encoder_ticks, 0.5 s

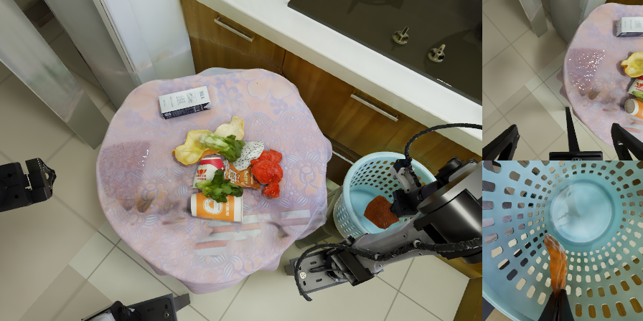R joints -70 104 47 -42 -4 -60, 92 -464 -35, 2 16 -99, -17 -97 -16, 4. L joints 13 78 97 -84 6 12, 276 294 300, 45 -1 -89, -1 -100 0, 93. Camera 41 -23 806, 33 -9 -94, -26 -97 0
1255,3228,2582,1576,2000,1360,4,2191,2933,3157,1093,2117,2179,93

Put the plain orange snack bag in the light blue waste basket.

1249,3574,2552,1942,1981,1350,0,2191,2933,3157,1093,2117,2179,93
